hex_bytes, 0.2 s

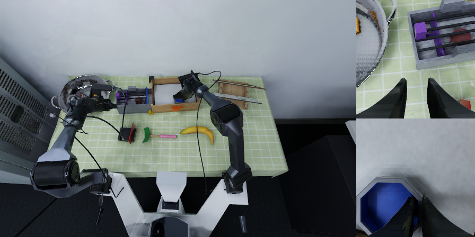R 50 880 595, -12 95 30, 93 0 37, 6. L -319 755 468, 7 83 56, 99 0 -12, 20. Camera 938, 2 89 46, 100 -2 0

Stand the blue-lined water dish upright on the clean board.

7F98068077E97F37FABDC800800800800800800CC6
